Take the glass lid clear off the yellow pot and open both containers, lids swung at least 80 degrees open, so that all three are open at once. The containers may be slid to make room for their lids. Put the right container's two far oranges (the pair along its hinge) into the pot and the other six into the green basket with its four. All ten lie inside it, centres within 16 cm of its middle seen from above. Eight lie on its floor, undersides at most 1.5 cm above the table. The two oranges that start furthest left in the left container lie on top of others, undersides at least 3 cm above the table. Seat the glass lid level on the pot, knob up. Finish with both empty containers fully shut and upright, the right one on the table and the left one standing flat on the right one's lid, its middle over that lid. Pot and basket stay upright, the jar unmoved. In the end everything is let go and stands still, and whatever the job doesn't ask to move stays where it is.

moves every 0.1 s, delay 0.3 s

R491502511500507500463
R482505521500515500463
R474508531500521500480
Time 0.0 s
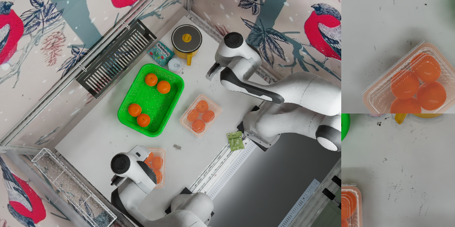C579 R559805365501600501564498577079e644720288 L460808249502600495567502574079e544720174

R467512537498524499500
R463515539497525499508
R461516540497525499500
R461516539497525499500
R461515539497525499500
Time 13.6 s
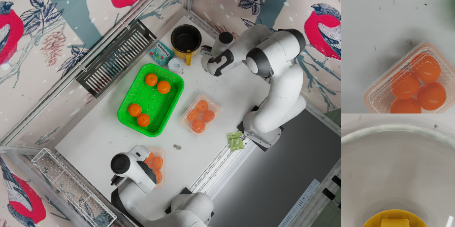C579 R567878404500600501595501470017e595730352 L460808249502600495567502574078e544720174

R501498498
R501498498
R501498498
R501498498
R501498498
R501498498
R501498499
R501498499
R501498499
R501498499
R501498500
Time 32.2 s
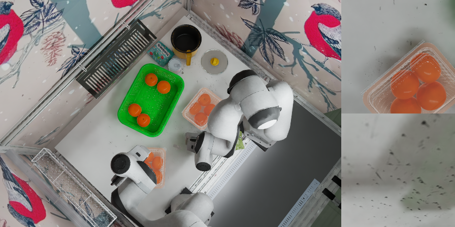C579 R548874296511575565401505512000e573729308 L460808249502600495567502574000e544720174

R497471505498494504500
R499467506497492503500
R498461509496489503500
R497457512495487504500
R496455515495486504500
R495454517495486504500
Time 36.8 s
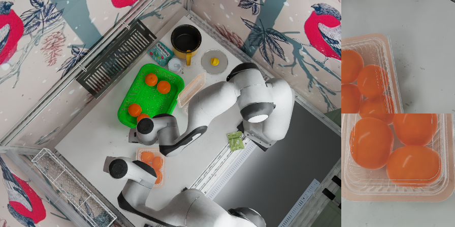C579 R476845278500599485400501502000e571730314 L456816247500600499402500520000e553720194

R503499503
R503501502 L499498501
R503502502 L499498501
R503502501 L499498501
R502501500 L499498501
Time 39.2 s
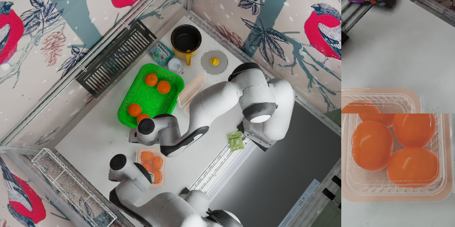C579 R476843278500599486400500503000e572729314 L461836229514593466401515500000e531714193

L506520472485502503500e474501511
L504511484491503503500e486501505
L502504491495503502500
L501501495497504502500
L500499495498504502500
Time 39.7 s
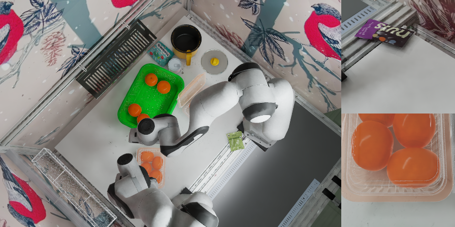C579 R476843278500599486400500503000e572729314 L465850214516580442401514492000e514714198

L499500496499503502500
L500500495499503502500
L501500496499502501500
L502500497
L502500498
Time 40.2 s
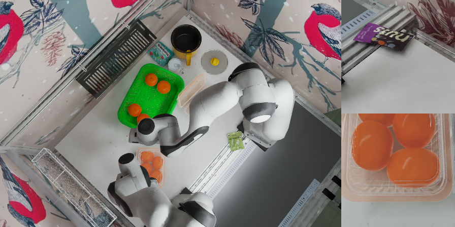C579 R476843278500599486400500503000e572729314 L465850213514579440401512493000e513714199

hold
hold
hold
hold
hold
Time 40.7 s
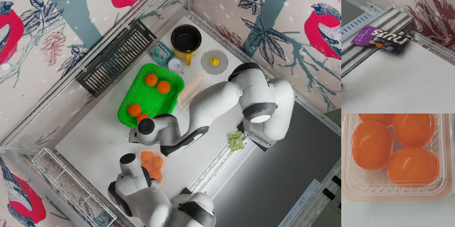C579 R476843278500599486400500503000e572730314 L465850213513578439401512494000e513714199

R499511499499500500540 L501507500
R499522497498500500540 L503515500501500501500
R499535496497500500540 L504525499
R499545495496500499526 L504534499502500500500
R498548496496500499511 L504539498
R497547497496500500506 L503541498
R496541498 L501539498
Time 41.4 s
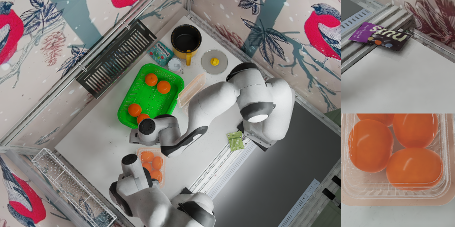C579 R476848277499599484400500503047e570731315 L466852212511579440401510495000e512714199

R495535498498500500500 L500536499
R495523497 L497527500500499498500
R494514496 L494519503
R492506491 L492513509504499499500
R492502487 L492509514506499499500
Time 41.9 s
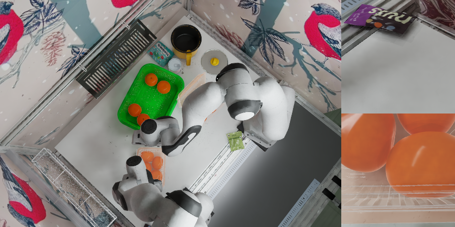C579 R478864276500598479400501504054e562739317 L470864212511580441401511496000e503716207

R492501483 L493507517507499499500
R492502482 L494506517506499498500
R493503485 L496506516504499498500
R493504488 L497505516503498497500
R506504495503510500500 L499505520505506496500
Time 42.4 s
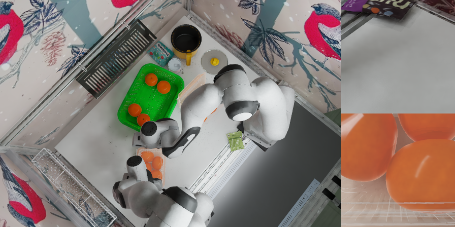C579 R477865272500598478400500502054e561740317 L469866214510583445401510497000e500717209

R520504501505517500500 L499506524508513495500
R534504504506524501500 L501507528510519493500
R547503504508526501500 L502507534513522493500
R555503502508527500500 L506508538514519493500
R559504499508527499500 L510508538514515493500
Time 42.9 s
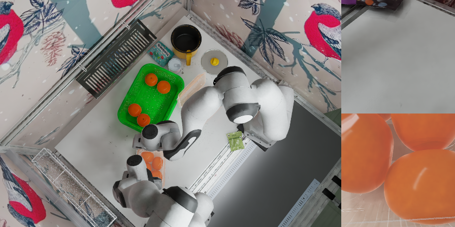C579 R478865271497598480401499510054e562739314 L468866217508585448401512503000e501717209

R558504497508527498500 L515509538513511492500
R556504497507527498500 L518509537513509491500
R554504496506528497500 L520509537513508491500
R552504495506528497500 L521509538513507492500
R550504494505528496500 L523510538514507493500
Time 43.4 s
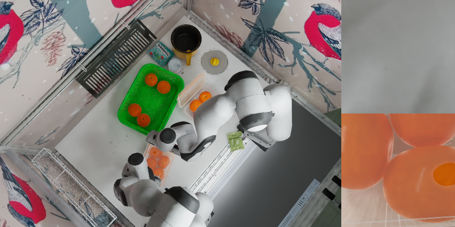C579 R496865273492599492411496545054e571730305 L467866227505591460405516525000e502717210

R548503494504527495500 L525510538514507494500
R546503493503527494500 L527511538513507495500
R544503493503528494500 L529511538513507495500
R542503493503528493500 L530512538512507494500
R541502493502529492500 L532513537512507494500
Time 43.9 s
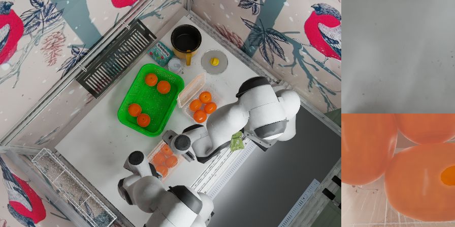C579 R513865273495600500430497571054e580725299 L470867239507596475408516537000e503717211

R540503492501529492500 L533514537511507494500
R538503491501530492500 L534514537511507494500
R527502493501522494500 L528514526507505494500
R517501495501514495500 L520515515504503495500
R510501496500508497500 L513515505501501495500
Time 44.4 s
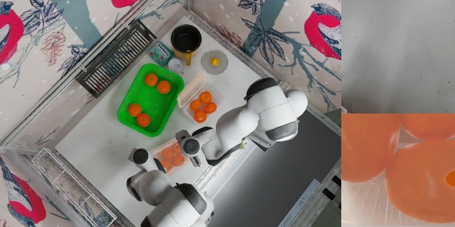C579 R525865271502600502453499588054e586722297 L476866252508599489412512546000e504717214

R508501498500506497500 L508515501500500496500
R516501500500505497500 L499515497500500496500
R525501503500504498500 L490515494500500496500
R530495505500504498500 L484509493500500496500
R531487505500504499500 L480503492500500496500
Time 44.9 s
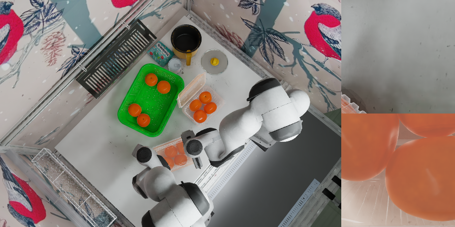C579 R530866271505600502464500593054e589721297 L479866256508599493414510550000e505717215

R522468503500504500500 L482485495500500496500
R514450501500504501500 L486469498500499497500
R514446518500510500500 L499462498503505491500
R517448536499516499500 L511459496506512486500
R521455553499521499500 L522461491509518480500
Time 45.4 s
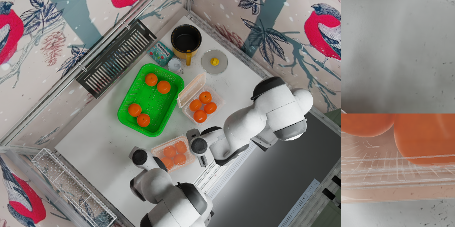C579 R537865273507600503464500593054e593719299 L475866253511599492415513550000e506717213

R524461563499523499500 L528464489510521477500
R525464565499524498500 L532467487511522475500
R524464562499524498500 L533468487512522475500
R523464560499523499500 L524478494510515482500
R522463559499522499500 L514486501508508489500
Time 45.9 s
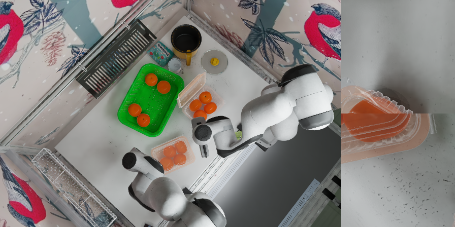C579 R541850288508600502482499598054e614714307 L479853249530595493429527565000e519714202

R522464560500522499500 L508494506506503495500
R523465559500522499500 L506498507505501496500
R522465559500523499500 L505499507505500497500
R522466558500523499500 L504499507504499497500
R517475539500517499500 L503499506503499498500
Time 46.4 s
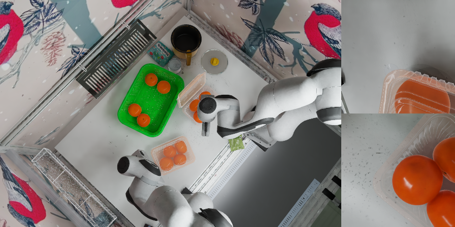C579 R547838315511599499511500599054e636715311 L485846245544589492446534577000e524713195

R510482520500511500500 L502500504
R505489505500505500500 L501500502
R502493498
R503495497
R503495497
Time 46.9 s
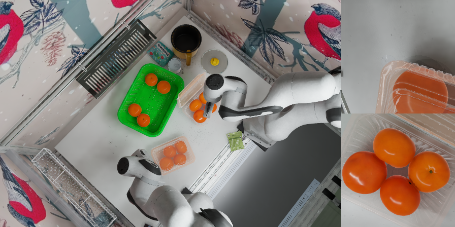C579 R552831330510599497529500596054e647717308 L486846246546589495447532578000e524713195

R502495497
R500495497
R499496498
R499497499
hold
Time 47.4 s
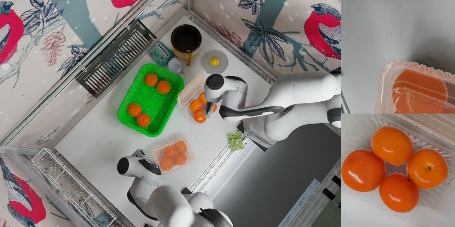C579 R553830329511599497531499595054e648718308 L487846246546588496447532578000e524713195

hold
hold
hold
L500510484501501492500
L501519467503502485500
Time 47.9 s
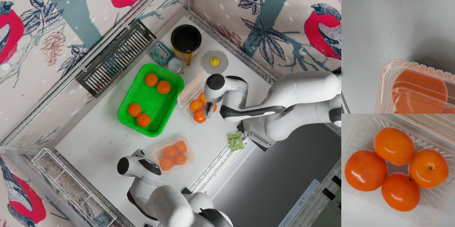C579 R553829329511599497531500595054e649718308 L487846246546588496447532578000e523713195

L500529455504503478500
L498536449504503475500
L497543459505503478500
L495548470505503482500
L494551485505502486500
L493553496505501488500
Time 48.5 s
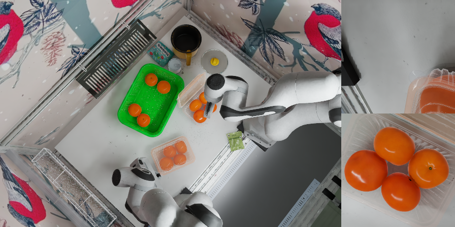C579 R553829329511599497531500595054e649718309 L489853233564577500457536583000e513715200

L497544504503501492500
L501535509501501494500
L504524512500501497500
L507516515
L504508512
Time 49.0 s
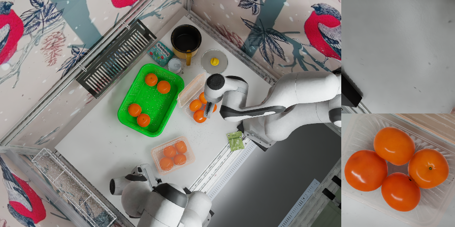C579 R553829329511599497531500595054e649718309 L490867229574567504462536585000e493720212

L501504508
L498500505
L497498504
L497493505500499502500
L497488505
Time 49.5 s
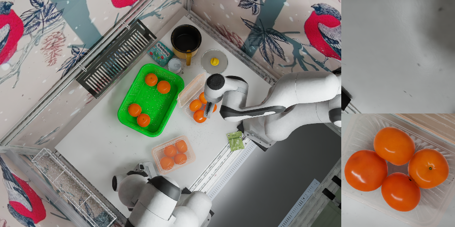C579 R553829329511599497531500595054e649718309 L492870232576565504464537586000e488723216

L497483506499496502500
L498478506498494502500
L499471508497489503500
L500465509496485504500
L500461510496482505500
L500459511496480505500
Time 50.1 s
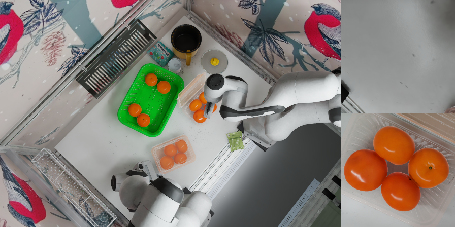C579 R553829329511599497531500595054e649718309 L491868234575566506461537584000e491721214

L499459513496479505500
L499459515495478505500
L497460519495476505500
L496460523494474506500
L496462527495471510500
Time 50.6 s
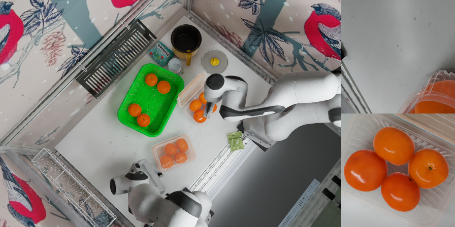C579 R553829329511599497531500595054e649718309 L490856239570569518443540572000e506715204

L497463530496469514500
L498469527497473516500
L499474523498478516500
L496477524499481517500
L489479525499482518500
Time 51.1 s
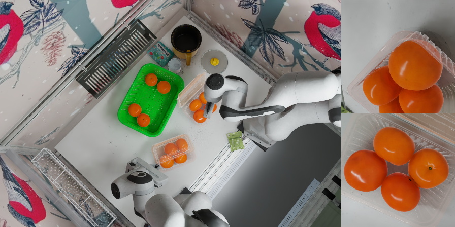C579 R553829329511599497531500595054e649718309 L487841252553576538417536543000e527714192

L483481531499483520500
L481483536500485520500
L481488542501487519500
L480493547501488518500
L481499548500492511500
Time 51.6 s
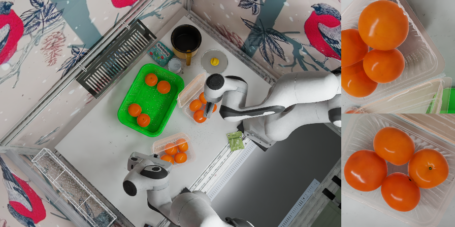C579 R553829329511599497531500595054e649718309 L484834263529584547405518526000e545717188

L481507548499495505500
L485510538
L487511528
L493501514
L496488504
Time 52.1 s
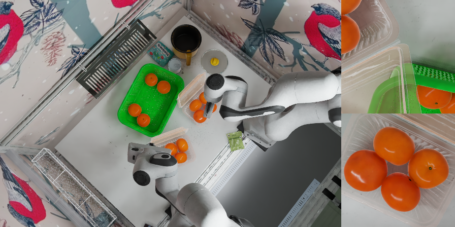C579 R553829329511599497531500595054e649718309 L478831278506586551401499515000e542716191

L496473492499504502500
L496460483498507503500
L489452470496517507500e559520463
L484450458494525510500e559523466
L480451450493531513500
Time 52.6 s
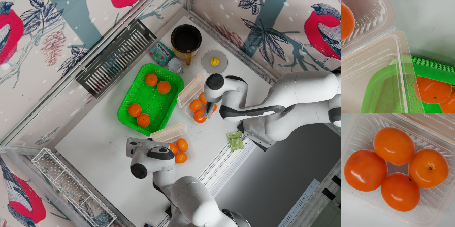C579 R553829329511599497531500595054e649718309 L477828281510586549402501518000e540716193

L477454447492535515500
L476455450492537515500
L475455453492538514500
L474455456491538514500
L473456456491538514500
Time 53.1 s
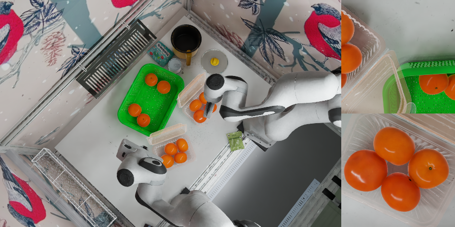C579 R553829329511599497531500595054e649718309 L472813268516590540414493551000e553721185

L473456456490538514500
L473455455490538514500
L473455454490537514500
L473454453490537514500
L473454452490537514500e498503485
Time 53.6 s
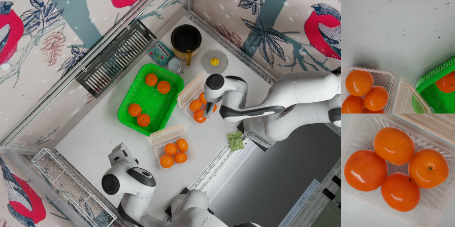C579 R553829329511599497531500595054e649718309 L464797253517595525451486586000e557723181

L473453452490537514500e498503482
L474453453490537514500
L475453455490538514500
L483466468492526511500
L490479480494515507500
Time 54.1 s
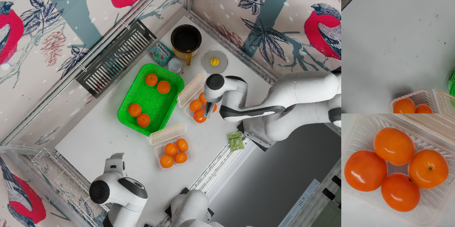C579 R553829329511599497531500595054e649718309 L454781237509599509500491600000e557724178

L495490489495506505500
L497496492495503503500
L496497492495501503500
L496497491496500503500
L497496493497500502500
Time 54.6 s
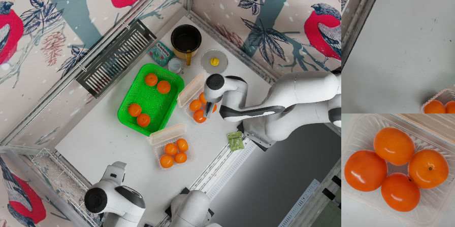C579 R553829329511599497531500595054e649718309 L450772230502600504528496596000e557725174

L498496495
L499497498
L500498499
hold
hold
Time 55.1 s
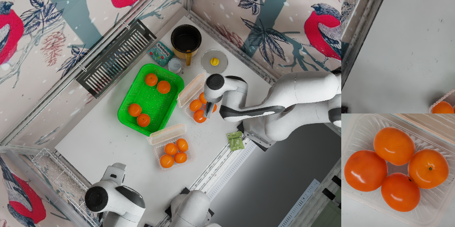C579 R553829329511599497531500595054e649718309 L449772228500600500529500596000e556725174

hold
R502516508494502500523
R503532516488503501523
R504546521482505501512
R505554523479506500500
R503552518484505498500
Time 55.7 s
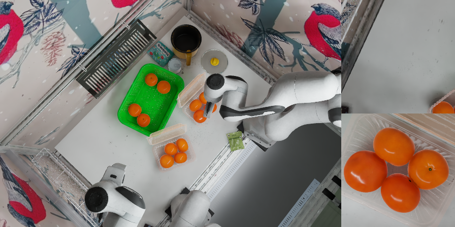C579 R553831330510599494531503595078e645717310 L449771227500600500529500596000e556725173

R501548511490503498500
R498541501495501497500
R496536494498500498500
R496533492
R497532492
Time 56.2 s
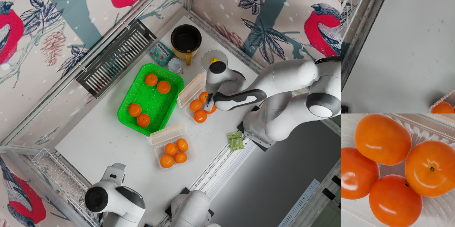C579 R556848336508597476535520591078e629714316 L449771227500600500528500596000e556725173

R499529493
R500527494
R501524496
R500521496
R499519497
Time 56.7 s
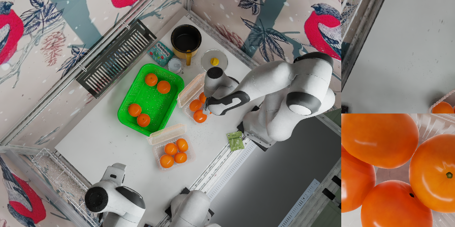C579 R556859333508597475535521591078e613714318 L449771227500600500528500596000e556725173

R498517498
R497516498
R496516498
R495516497
R495517496
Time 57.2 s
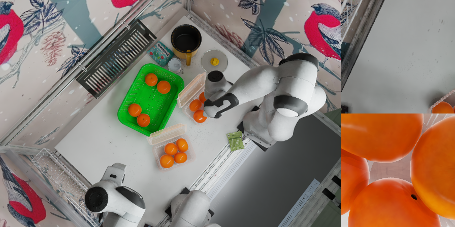C579 R557865332508596475536521591078e603716317 L449771227500600500528500596000e556725173

R494513497
R494509498
R493506499
R493503499
R493502498
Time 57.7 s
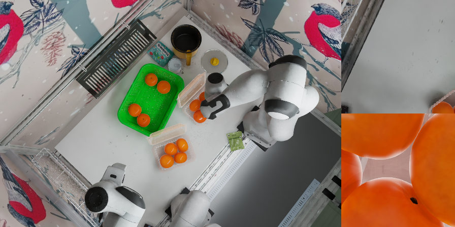C579 R558870331509596475535520591078e596717315 L449771227500600500528500596000e556725173

R493502498
R494502498
R496502499
R499502500
hold
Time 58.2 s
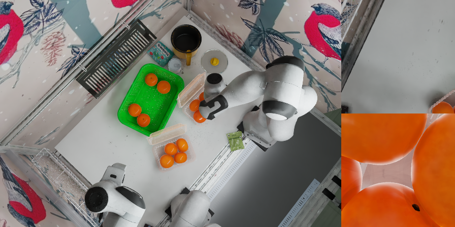C579 R557870331509596475536521591078e594718315 L449771227500600500528500596000e556725173

hold
hold
hold
hold
R500499501499500500495
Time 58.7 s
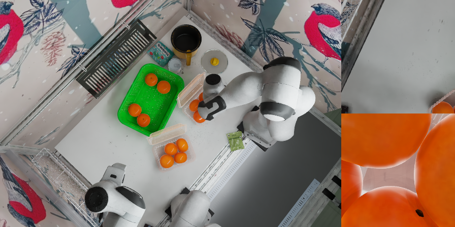C579 R556871330509596475535520591078e593719314 L449771227500600500528500596000e556725173

R500499501499500500495
R500499500499500500495
R500499500499500500495
R501499500499500500495
R501499500499501500495
R501499499500501500495
R500499499500500500495
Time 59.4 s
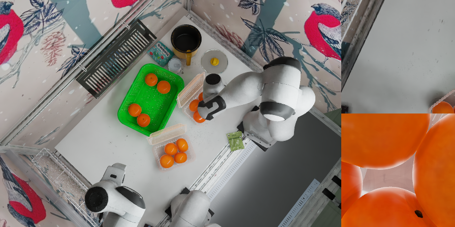C579 R556871331509596475535520591067e593719314 L449771227500600500528500596000e556725173

R500499499500500500507
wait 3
R500492500
R500484501
R499477501
R499471500
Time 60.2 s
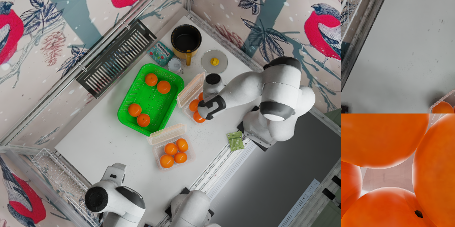C579 R556871331509596475535520591065e593718315 L449771227500600500528500596000e556725173

R500466498499502502500
R502463498499503502500
R499455497500501503500
R494448497500500504500
R485438496502498504500
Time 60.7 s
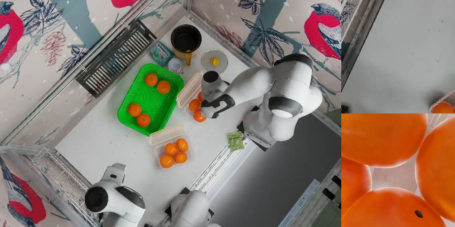C579 R555863332512596476534519592065e605716317 L449771227500600500528500596000e556725173

R477431495503496505500
R471426496504494505500
R468425498505493504500
R468426500506493504500
R468428501507493503500
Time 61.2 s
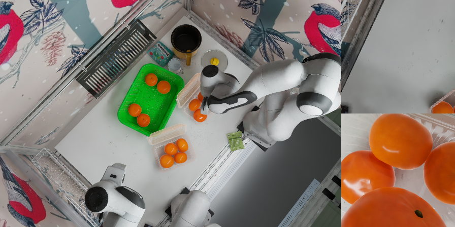C579 R549843332510596476529521593065e626714317 L449771227500600500528500596000e556725173

R467433502507493502500
R465436502507493502500
R459446502507493502500
R453454501507492501500
R443468500507492501500
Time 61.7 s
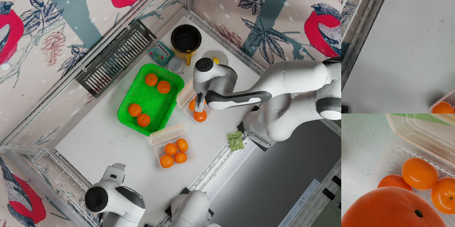C579 R537819331507598479519519596065e637715315 L449771227500600500528500596000e556725173

R434481500507491500500
R426498501507490499500
R422510502507490498500
R422523502506490499500
R423531502506490500500
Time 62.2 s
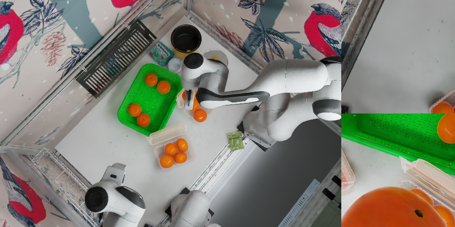C579 R520802331503599485510514598065e631714314 L449771227500600500528500596000e556725173

R429542500505490501500
R435549499504490502500
R441557498504491503500
R445562498503491503500
R447565497503491503500
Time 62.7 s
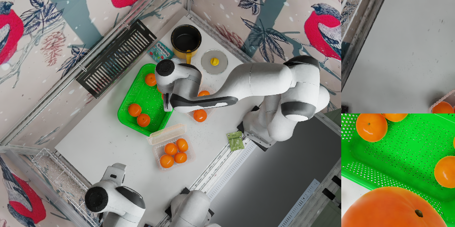C579 R496810332505600493498507600065e605715314 L449771227500600500528500596000e556725173

R448566497503491503500
R452564497503492504500
R457561498502492504500
R468555498501495503500
R478549499500497502500
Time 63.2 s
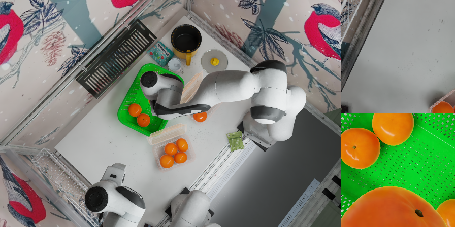C579 R478834332503600499486501599065e581724312 L449771227500600500528500596000e556725173

R485544499499499502500
R489540499498499503500
R490534498498499503500
R491529498498499503500
R491525497499500503500
